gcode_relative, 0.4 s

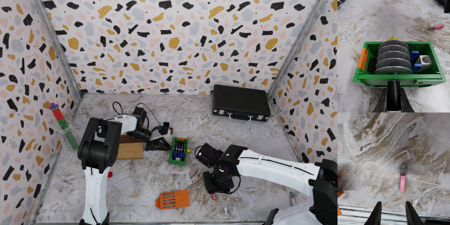R 156 -112 70, 0 5 -100, 10 -99 -5, 34. L 355 64 53, -15 -85 -51, -98 17 1, 18. Camera -136 88 848, 66 -4 -75, -2 -100 3

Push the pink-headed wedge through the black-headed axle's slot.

T1 G91 G1 X0.3 Y-0.8 Z-0.1 A-0.1 B0.1 C-0.1 S34.3
T2 G91 G1 X0.0 Y0.0 Z0.0 A0.0 B0.0 C0.0 S12.9
